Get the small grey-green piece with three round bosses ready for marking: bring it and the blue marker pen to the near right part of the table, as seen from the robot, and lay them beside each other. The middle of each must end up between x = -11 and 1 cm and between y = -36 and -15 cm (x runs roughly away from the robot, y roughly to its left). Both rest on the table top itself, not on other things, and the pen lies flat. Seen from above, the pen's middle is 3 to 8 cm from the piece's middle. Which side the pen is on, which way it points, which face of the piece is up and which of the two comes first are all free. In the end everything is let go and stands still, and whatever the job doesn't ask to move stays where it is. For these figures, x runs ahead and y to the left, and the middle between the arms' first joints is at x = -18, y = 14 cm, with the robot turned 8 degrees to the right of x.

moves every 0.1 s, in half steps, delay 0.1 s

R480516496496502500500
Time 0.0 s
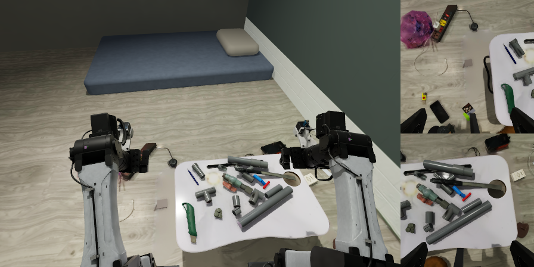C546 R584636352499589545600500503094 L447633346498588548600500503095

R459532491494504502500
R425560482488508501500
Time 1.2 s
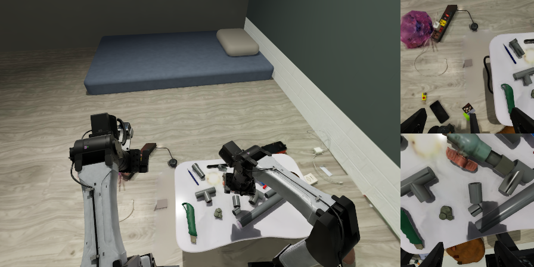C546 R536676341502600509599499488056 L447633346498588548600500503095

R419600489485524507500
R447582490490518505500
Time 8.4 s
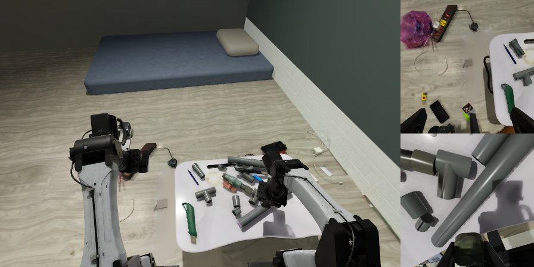C546 R575685336499600502593502464032 L447633346498588548600500503095

R651518488496472498500
R639530493496472498500
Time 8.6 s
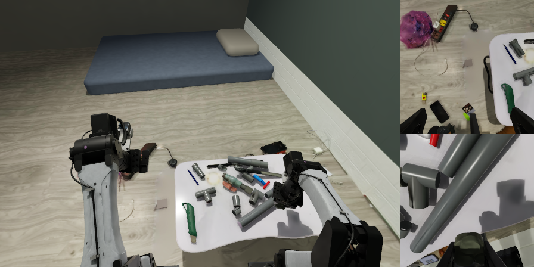C546 R585686335500600502593501464032 L447633346498588548600500503095

R628540504498472498500
R603558516502474496500
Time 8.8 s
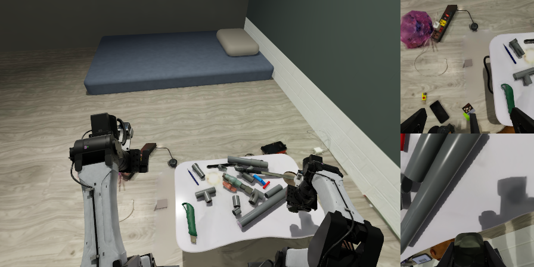C546 R597687333499600500593500464032 L447633346498588548600500503095

R584572523506476496500
R550582522506480496500
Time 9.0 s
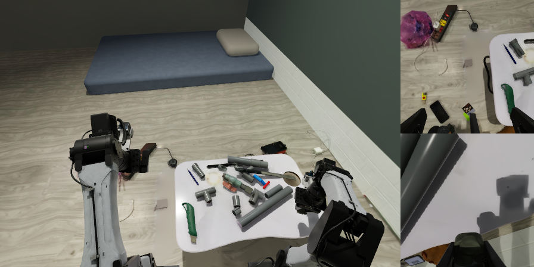C546 R605691334500600500594500467032 L447633346498588548600500503095

R523594512502484498500
R506588504500488502500
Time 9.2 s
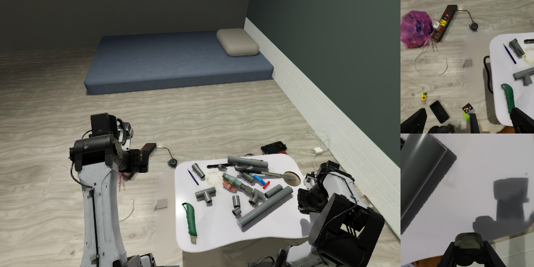C546 R609696335501600501596499471032 L447633346498588548600500503095

R502576502500492502500
R500558502
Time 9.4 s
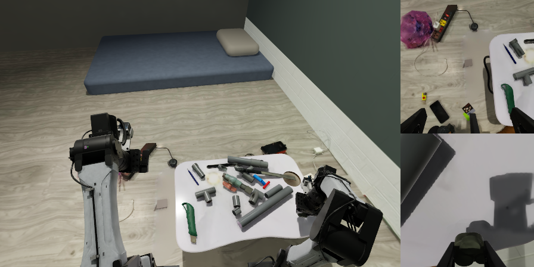C546 R609702334500600500596500473032 L447633346498588548600500503095

R496548498498496502500
R496536498
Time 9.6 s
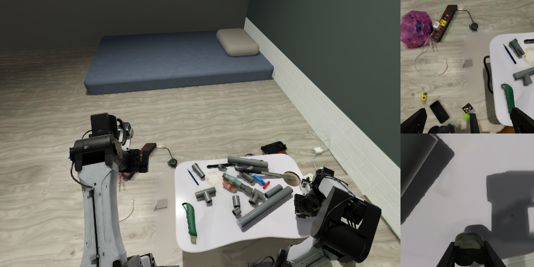C546 R609705334501600501596499473032 L447633346498588548600500503095

R494530496496496504500
R494524494
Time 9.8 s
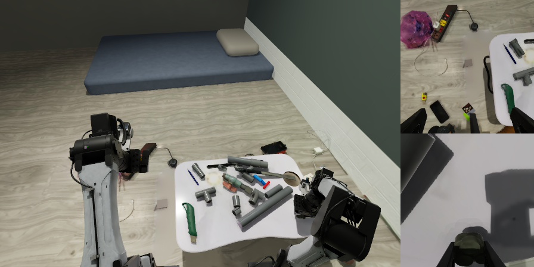C546 R610706335501600501596499473032 L447633346498588548600500503095

R493522491496498504500
R493522489496498504500
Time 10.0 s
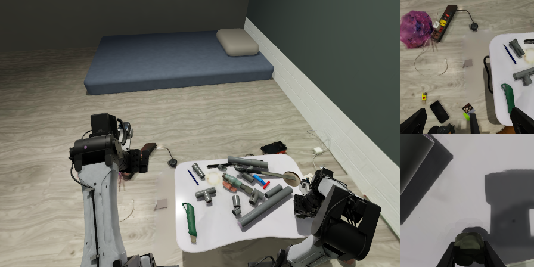C546 R610707335501600501596499474032 L447633346498588548600500503095

R493522489496498504500
R493518491496498504500
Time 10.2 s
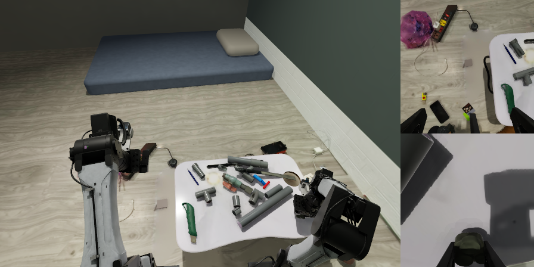C546 R610707335501600501596499474032 L447633346498588548600500503095

R494512496
R498504500
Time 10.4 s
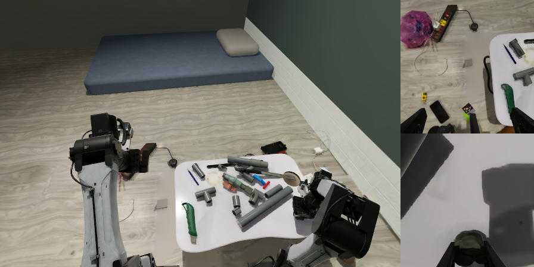C546 R609709334500600499597500474032 L447633346498588548600500503095

hold
hold
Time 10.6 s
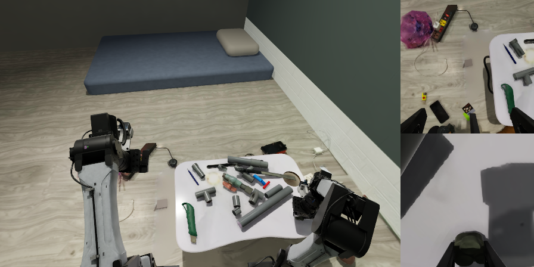C546 R609709334500600500597500474032 L447633346498588548600500503095

hold
hold
R500500500500500500519
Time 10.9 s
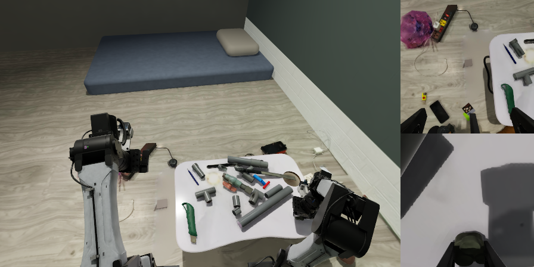C546 R609709334500600500597500474032 L447633346498588548600500503095

R500500500500500500519
R500500500500500500512
